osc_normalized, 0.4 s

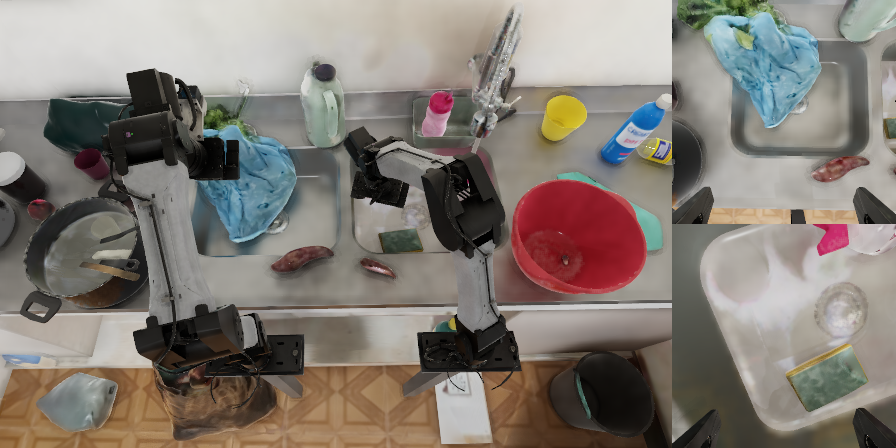R 385 -67 156, 21 -15 -97, -31 -95 8, 88. L 280 278 457, 50 1 -87, 0 -100 -1, 95. Camera -152 44 1037, 47 1 -89, -2 -100 -2

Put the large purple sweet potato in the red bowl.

[-0.097, 0.152, 0.106, 0.025, -0.017, 0.447, -0.88, 0.000, 0.000, 0.000, 0.000, 0.000, 0.000, -1.00]
